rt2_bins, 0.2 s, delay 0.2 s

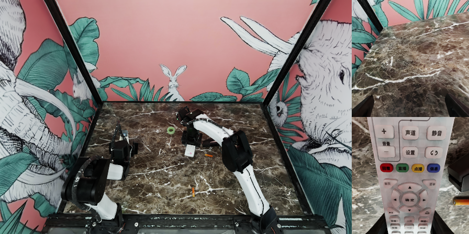R 375 -36 47, -2 -3 -100, -22 -97 3, 49. L 377 329 74, 87 24 -43, 15 -96 -23, 93. Camera -121 44 903, 63 1 -77, 1 -100 0

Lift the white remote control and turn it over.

0 125 127 136 118 103 162 238 115 107 139 87 143 119 0
